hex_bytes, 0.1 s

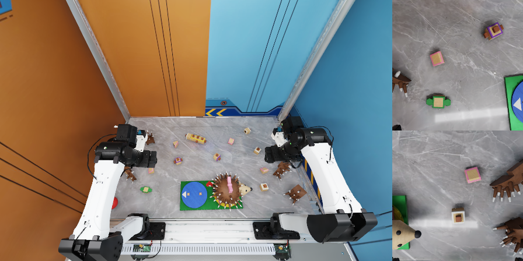R 355 636 368, 1 97 24, 100 -2 4, 85. L -229 624 355, 9 91 40, 99 -5 -10, 96. Camera 884, 0 76 65, 100 1 0

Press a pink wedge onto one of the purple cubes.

81981B8668027BC7DF2377F97FB83C7D580F82D025
